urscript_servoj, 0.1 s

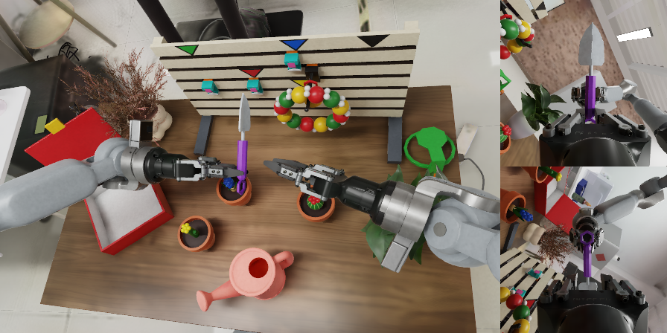R joints 31 24 -111 115 -53 -8 43, 396 -52 295, 34 94 0, -47 17 87, 37. L joints 4 -35 70 -86 -108 20 66, 389 13 276, -11 -99 12, -47 16 86, 16. Camera 162 -186 857, 36 28 -89, 11 -96 -26
servoj([0.5379, 0.4123, -1.9411, 2.0038, -0.9224, -0.1429, 0.7489]) # right
rq_move(161) # right
servoj([0.0750, -0.6080, 1.2247, -1.4985, -1.8791, 0.3520, 1.1583]) # left
rq_move(216) # left

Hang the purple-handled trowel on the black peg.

servoj([0.4784, 0.5164, -1.9042, 1.9291, -0.8885, -0.1807, 0.8231]) # right
rq_move(163) # right
rq_move(255) # left
